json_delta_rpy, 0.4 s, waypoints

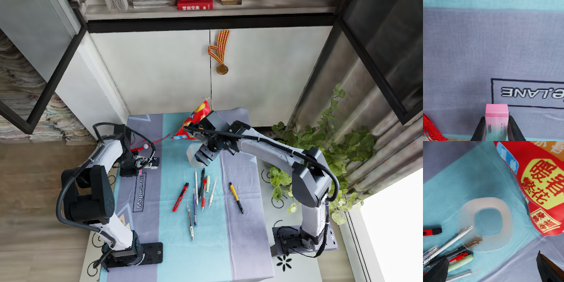R 340 36 128, 28 39 -88, 81 -58 0, 92. L 313 331 36, 1 0 -100, -100 -4 -1, 21. Camera -95 32 933, 51 -3 -86, -8 -100 -1

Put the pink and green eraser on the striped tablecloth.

{"right": {"position": {"x": -4.1, "y": 11.9, "z": 1.4}, "rotation": {"roll": 1.1, "pitch": -0.6, "yaw": 2.0}}, "left": {"position": {"x": -6.7, "y": -2.6, "z": -20.5}, "rotation": {"roll": -0.2, "pitch": 1.0, "yaw": -1.1}, "grip": 0.00}}
